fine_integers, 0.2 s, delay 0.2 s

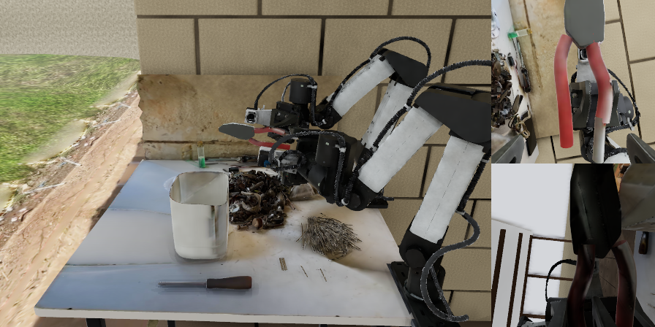R 295 -66 245, 42 91 3, 13 -3 -99, 21. L 255 -38 212, 40 -91 8, -17 1 99, 91. Camera 316 879 546, 4 -92 -38, -100 -5 0
29507,-6573,24535,-15447,2372,-4491,2084,25512,-3751,21212,14949,1993,4598,9069

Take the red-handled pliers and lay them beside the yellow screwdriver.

29507,-6573,24534,-15447,2371,-4491,0,26429,-5253,21857,14910,1942,5008,9106
